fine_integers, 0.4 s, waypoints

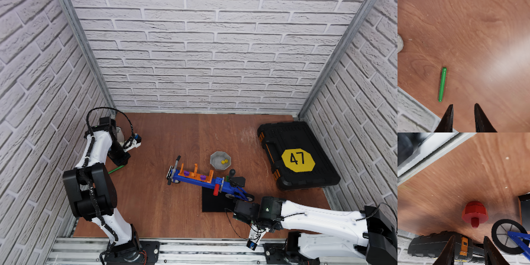R 122 -197 79, 36 -24 -90, 49 87 -4, 33. L 337 398 113, 13 0 -99, -67 -74 -9, 24. Camera -115 66 891, 63 -1 -78, 1 -100 2
12185,-19658,7899,6712,26321,-2010,3317,33655,39775,11337,-28817,11099,-1886,2419

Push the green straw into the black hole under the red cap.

13442,-19375,7976,6095,25588,-1603,3386,34937,47235,5478,-27878,14483,159,2492
